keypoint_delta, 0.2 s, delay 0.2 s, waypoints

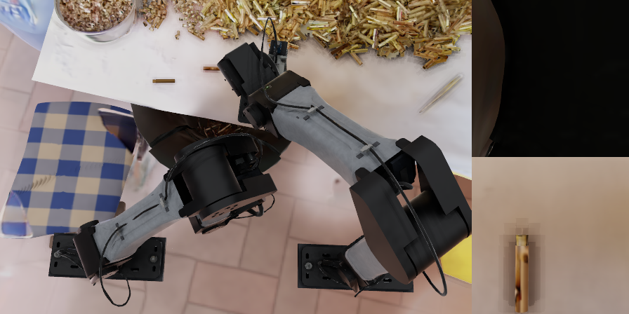R 65 806 291, 9 93 35, 99 -4 -16, 37. L -50 1010 218, -6 73 68, 4 69 -73, 66. Camera 854, 0 97 23, 100 0 0

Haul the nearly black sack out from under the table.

R491511520498497507489500510 L494496474495465539496518477
